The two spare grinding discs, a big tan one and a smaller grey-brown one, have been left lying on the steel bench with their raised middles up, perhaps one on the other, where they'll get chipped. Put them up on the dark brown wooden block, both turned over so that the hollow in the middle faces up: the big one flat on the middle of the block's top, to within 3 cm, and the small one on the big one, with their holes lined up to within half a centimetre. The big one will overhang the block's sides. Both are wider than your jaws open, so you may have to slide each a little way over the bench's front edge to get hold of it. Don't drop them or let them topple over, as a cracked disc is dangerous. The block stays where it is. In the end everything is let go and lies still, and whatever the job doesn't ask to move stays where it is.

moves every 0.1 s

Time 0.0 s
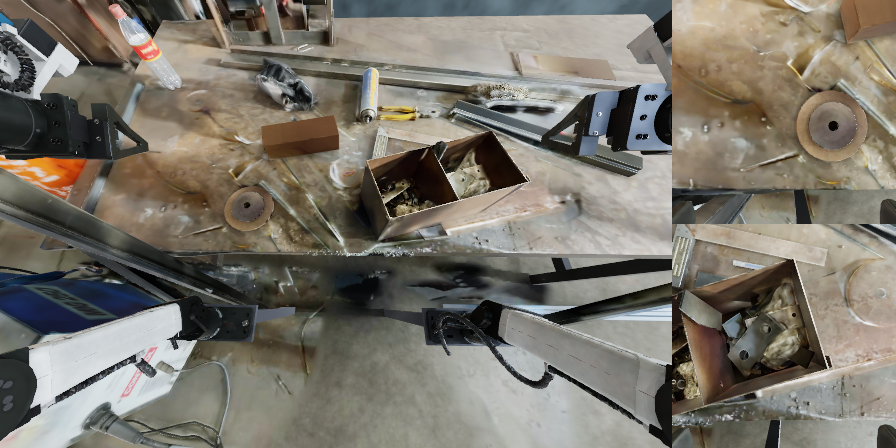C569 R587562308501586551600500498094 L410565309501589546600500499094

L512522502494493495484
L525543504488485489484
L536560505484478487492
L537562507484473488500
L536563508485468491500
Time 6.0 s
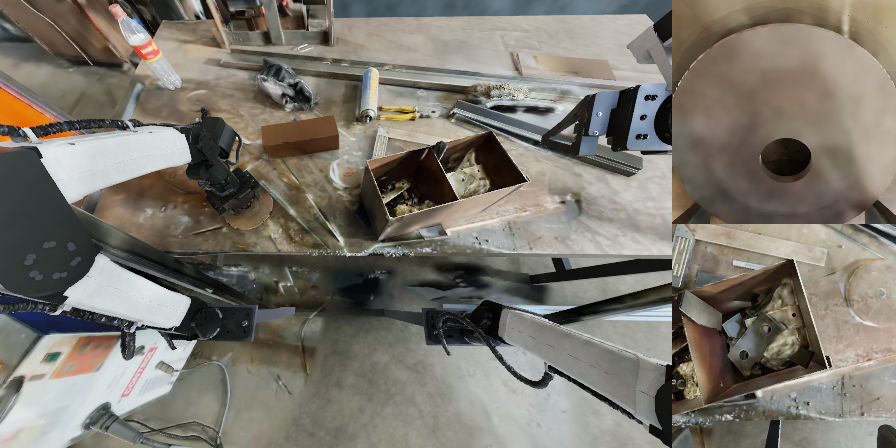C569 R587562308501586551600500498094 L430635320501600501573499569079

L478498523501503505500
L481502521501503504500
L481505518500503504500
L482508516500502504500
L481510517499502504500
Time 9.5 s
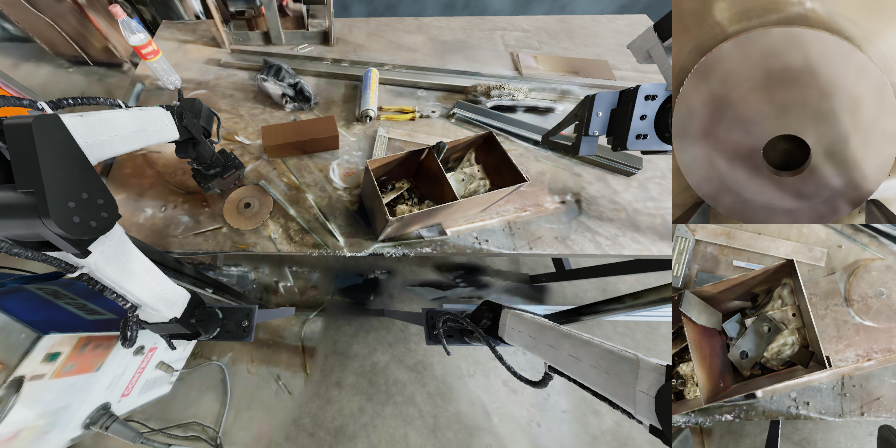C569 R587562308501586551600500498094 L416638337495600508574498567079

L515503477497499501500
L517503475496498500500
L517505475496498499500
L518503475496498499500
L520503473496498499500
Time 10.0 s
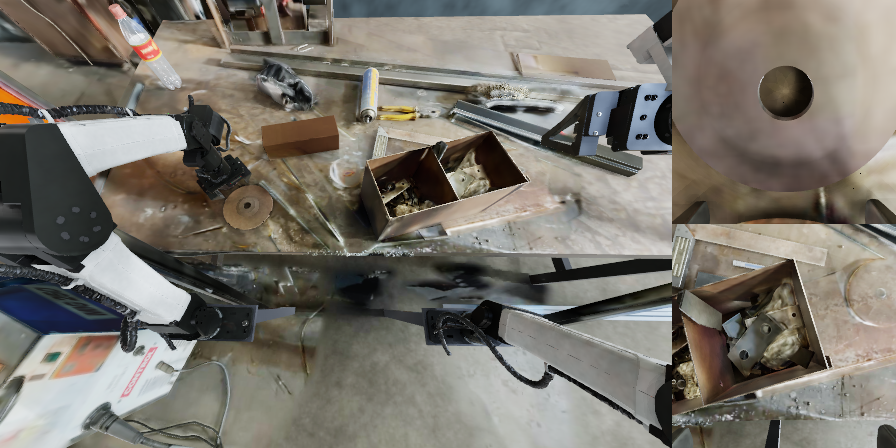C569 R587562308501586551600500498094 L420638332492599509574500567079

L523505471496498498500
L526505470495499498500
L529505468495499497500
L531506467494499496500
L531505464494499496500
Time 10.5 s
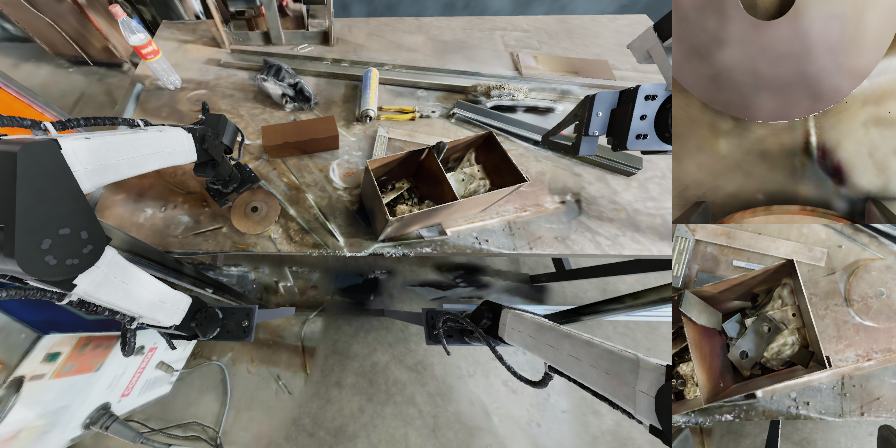C569 R587562308501586551600500498094 L427638327490599511574500567079

L532504464493498496500
L532504462493498496500
L532506462493498495500
L531505461493498495500
L531505461492498495500
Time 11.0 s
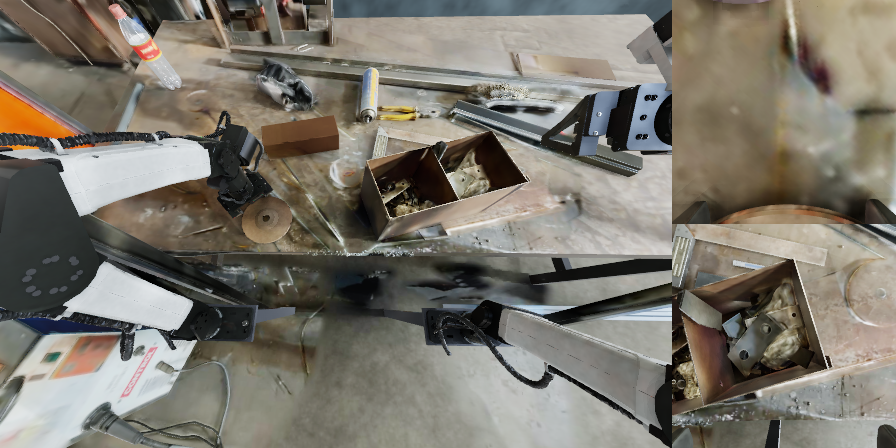C569 R587562308501586551600500498094 L436638320489599512574500567079

L531506462492498495500
L531505461492498495500
L530504459492498495500
L530503459491498495500
L523503465491497495500
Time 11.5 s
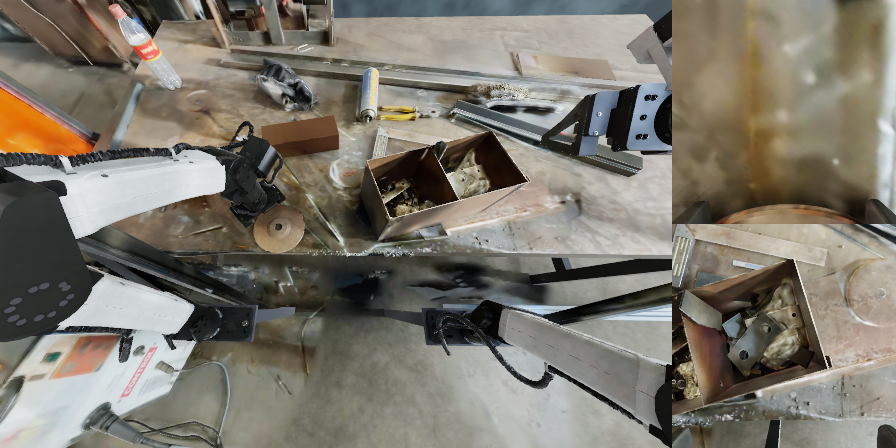C569 R587562308501586551600500498094 L446637313489599513575499566079

L521503466491497495500
L518503466491497496500
L519502465491498496500
L515503468491499496500
L512503470491498496500
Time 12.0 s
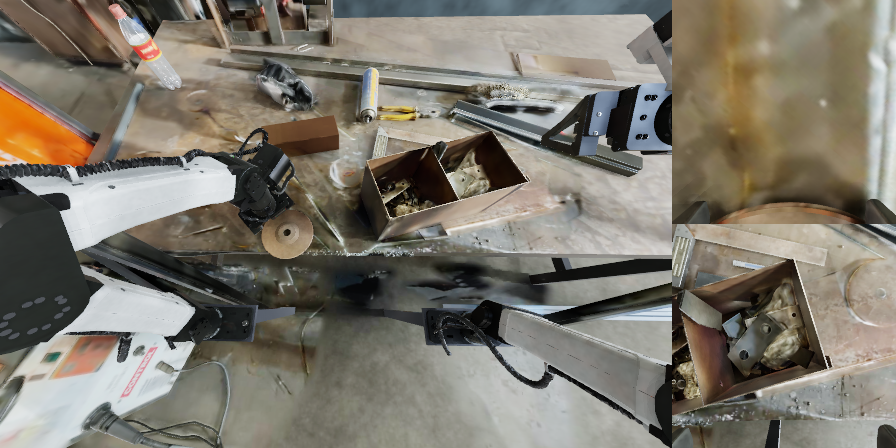C569 R587562308501586551600500498094 L451637310490599513574498567079

L510504471491498497500
L511504471491499497500
L512503470491499497500
L512502470491500497500
L512504470491500497500
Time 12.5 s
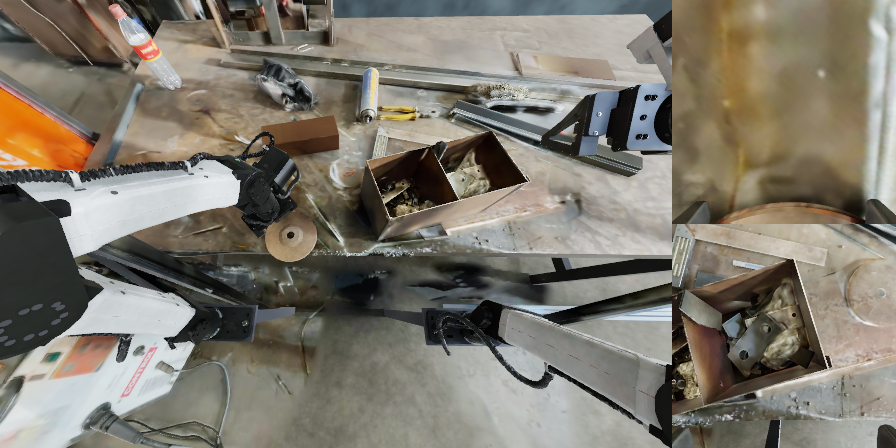C569 R587562308501586551600500498094 L454637307491599513574498568079

L509504472491499497500
L506504474491499497500
L504503476491499497500
L504503476491499497500
L504502476491499498500
L500500500500500500500
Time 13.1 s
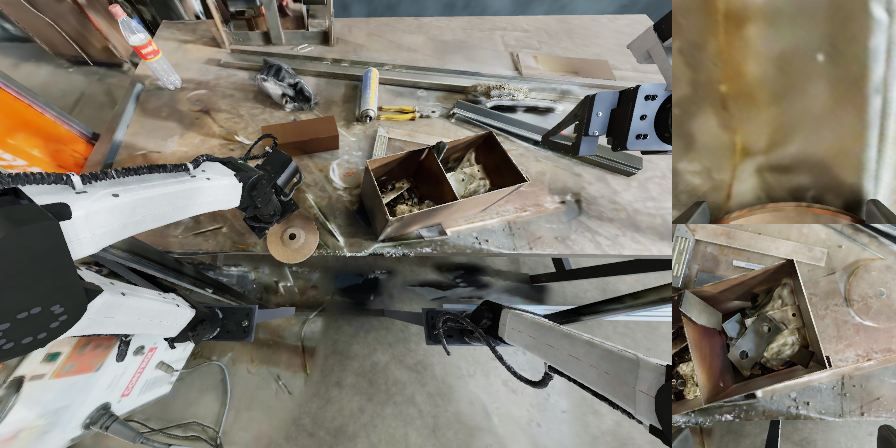C569 R587562308501586551600500498094 L455637307491599513573498568079

hold
hold
L501500497
L501500497
L500500497
L500500497
L500500497
L500500497
L501500497
L501500498
L501500498
L501500498
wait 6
L496499505
L490499511
L487488515
L486478517
L490457515
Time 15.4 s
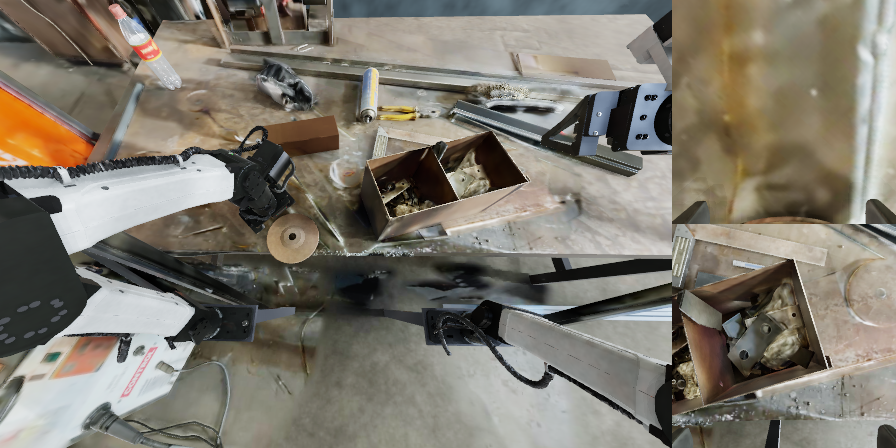C569 R587562308501586551600500498094 L453636310493599513572496569079

L491442508499504503500
L495441490497511510500
L497446474496518516500
L496462458494526526500
L496471451495532533500
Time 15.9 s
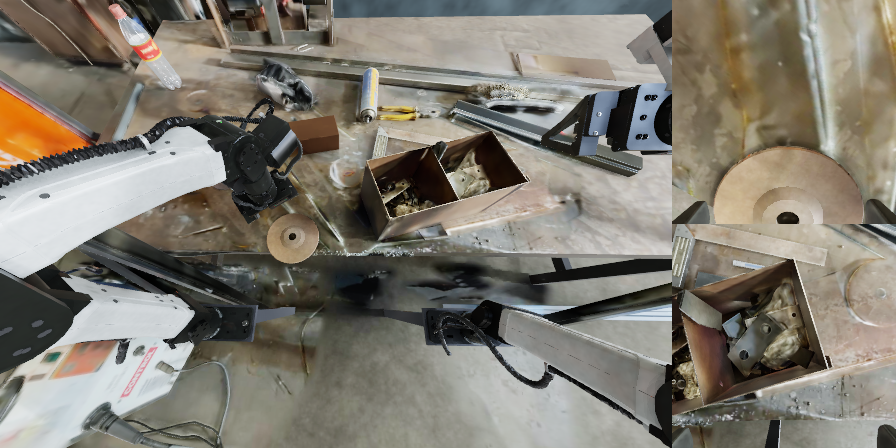C569 R587562308501586551600500498094 L457619307486598513584505554079

L491476454498535537500
L486475461502536537500
L482475469505537537500
L480477472507538538500
L478480476509538538500
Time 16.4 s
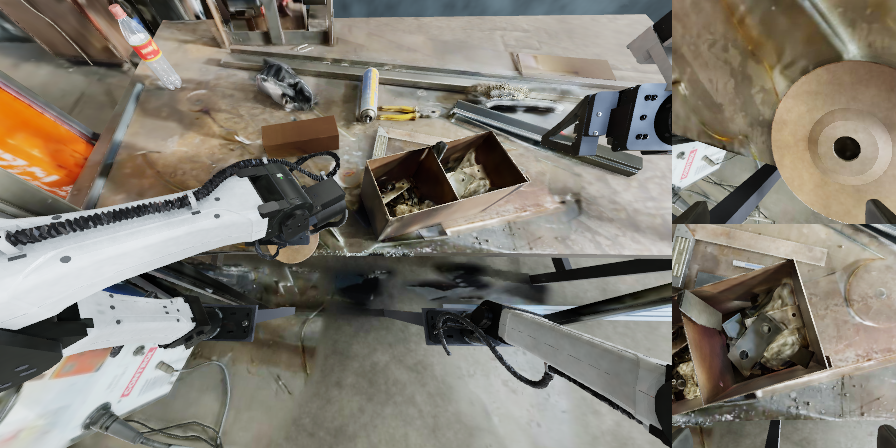C569 R587562308501586551600500498094 L461616291462589524593535513079

L480480480511539537500
L482481486513539535500
L486482490515540534500
L490483493517541532500
L495484495518541531500
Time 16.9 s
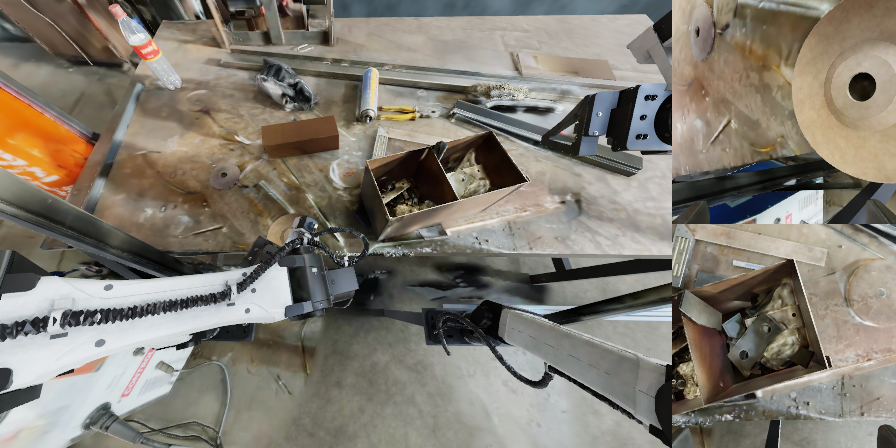C569 R587562308501586551600500498094 L460617280453569555570567475079

L501486496520542530500
L507488496521542528500
L512493495522543527500
L517496494523543525500
L521502493522540521500
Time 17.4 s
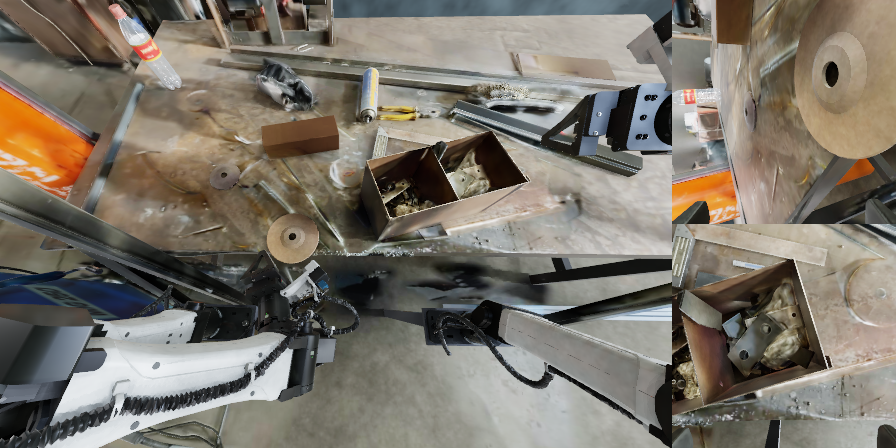C569 R587562308501586551600500498094 L460618273473544586525589463079

L523506493520537517500
L520517498516527511500
L516526502512518506500
L513531506509511502500
L512531508506508500500
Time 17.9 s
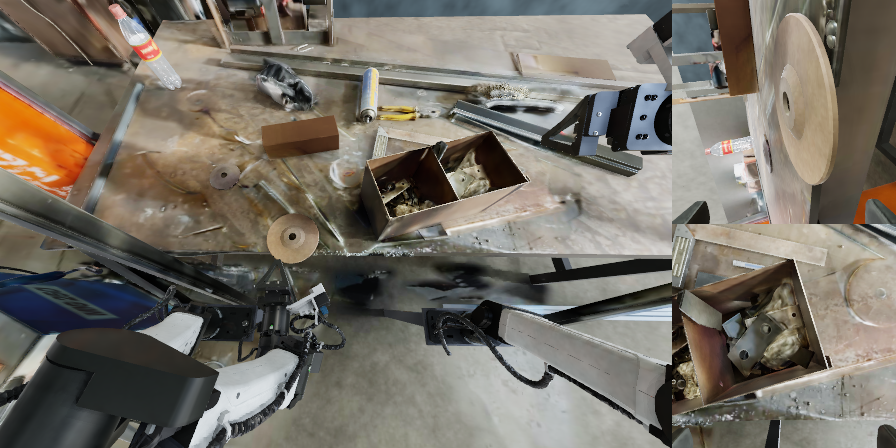C569 R587562308501586551600500498094 L464630272494529596500596471079

L511520515505507499500
L511510522505506498500
L510502528506505499500
L513496528506506499500
L517490519506507497500
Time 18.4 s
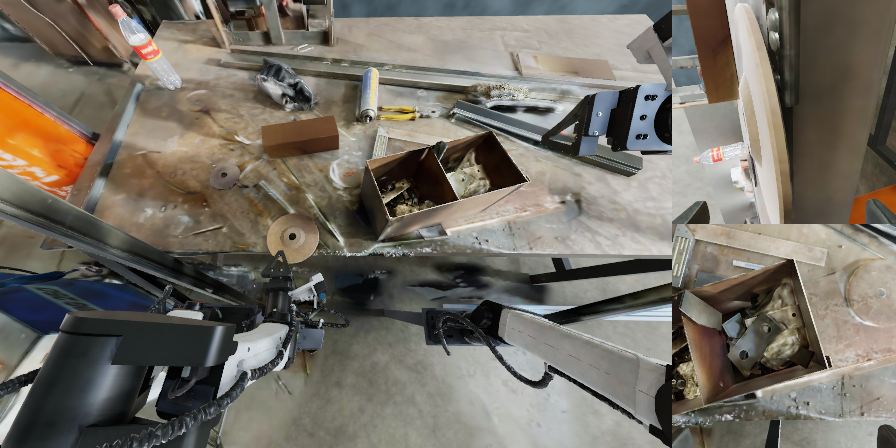C569 R587562308501586551600500498094 L462638280494531595499595469079

L518487511507506497500
L516487505508505498500
L510487504508503499500
L507486504508503499500
L505486504508502500500
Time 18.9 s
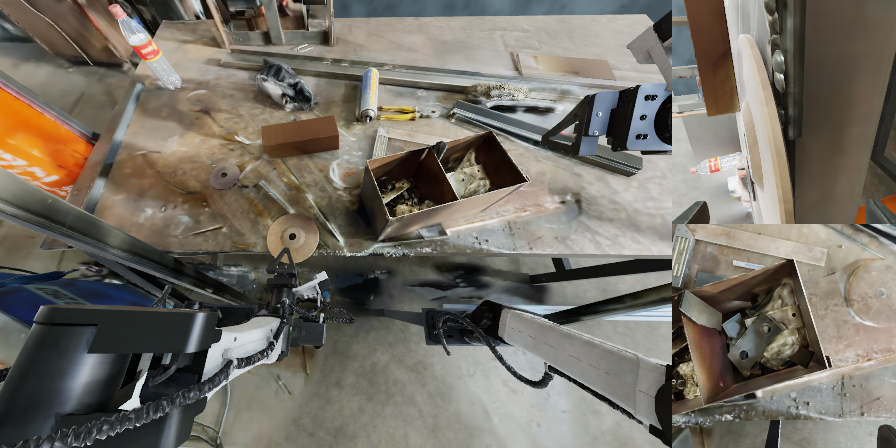C569 R587562308501586551600500498094 L465639281498532595499595468079

L504486504508502500500
L503486504508501499500
L503486504508501499500
L503486504508501499500
L503486504508501499500
L503486504508501499500
L503486504508501499500
L503486504508501499500
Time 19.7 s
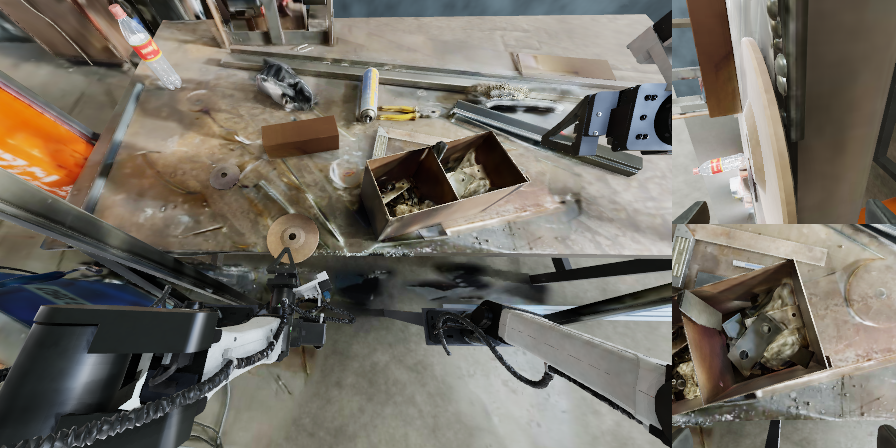C569 R587562308501586551600500498094 L466638281498530595499595470079

L503487503507501499500
L503489502506501499500
L502492502504501499500
L501494501
L501495501
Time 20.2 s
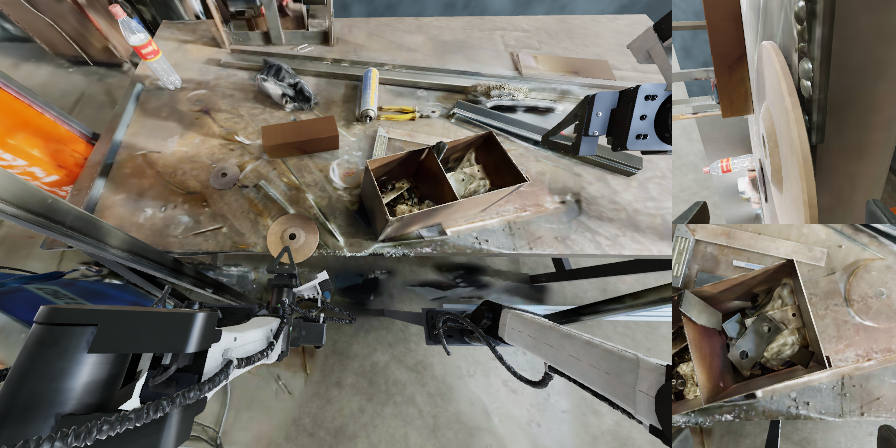C569 R587562308501586551600500498094 L466636281499526597498597474079

L501496501
L501496501
L501496501
L501496500
L501496500
L501496500
L500496501501500499460
L500495501501500499460
L500493501501500499460
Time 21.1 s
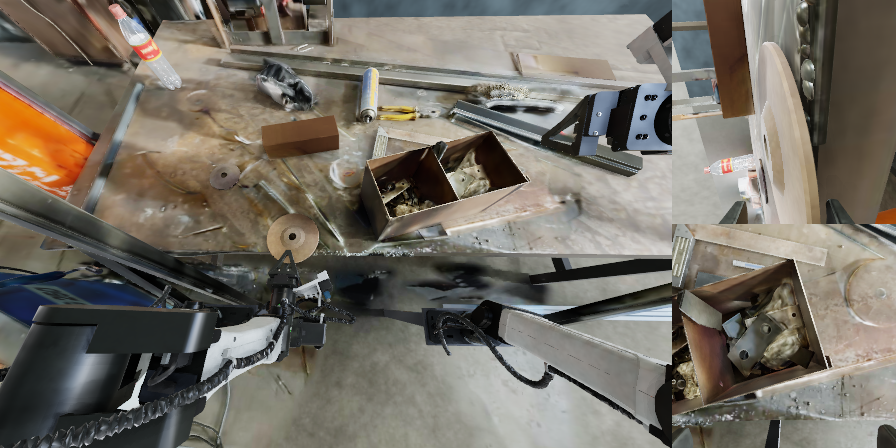C569 R587562308501586551600500498094 L466636281499526597499597474035

L500491501501500499460
L500490501501500500471
L499490501500500501490
L498495500497500502492
L498495500497500502492
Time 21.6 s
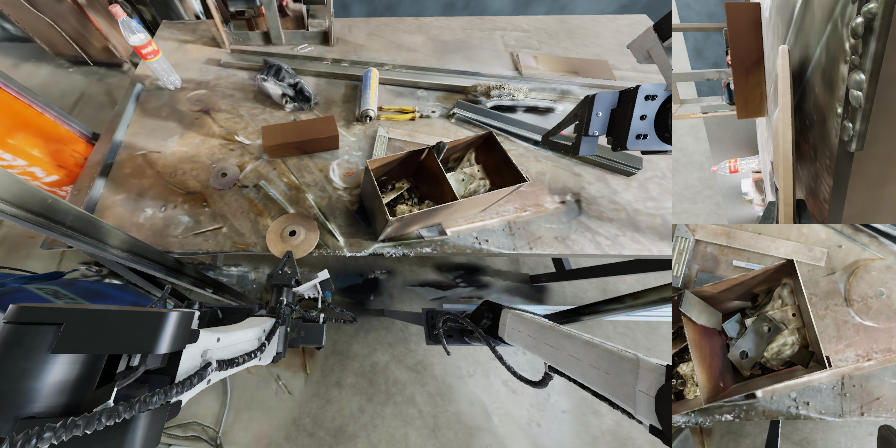C569 R587562308501586551600500498094 L467631282501522598501598478008

L497494500497499503493
L496493500497499503493
L496484500498499503493
L497476500498500502493
L499459500
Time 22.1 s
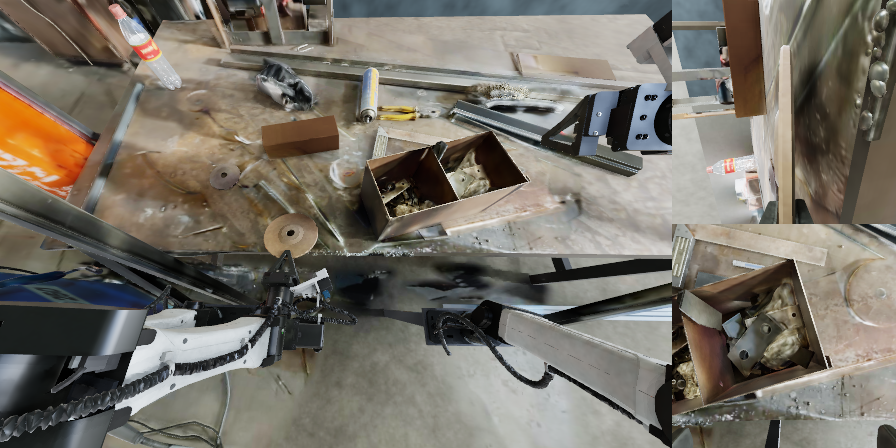C569 R587562308501586551600500498094 L467627282501527596502596473008

L500446501
L500439504501497500493
L497438507501495498493
L495448515499490489493
L494457520497487481493
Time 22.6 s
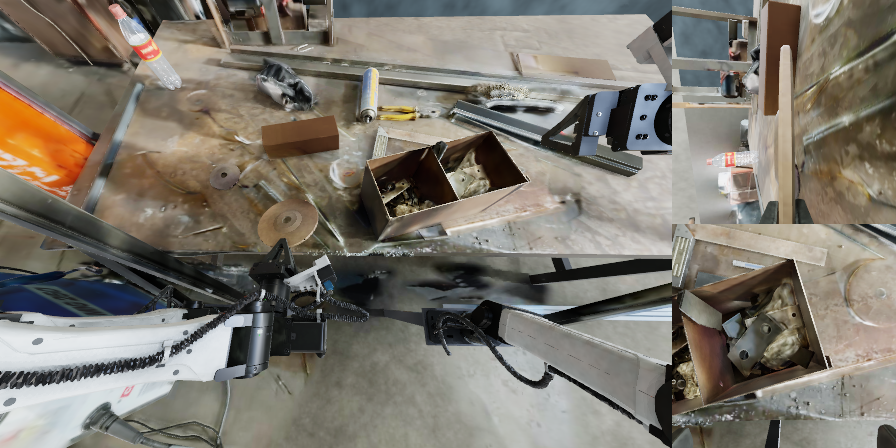C569 R587562308501586551600500498094 L469607284498529596517594471008

L497464525496484472493
L502467526496484466493
L507468527497483461493
L511468527498483457493
L515467529500483453493
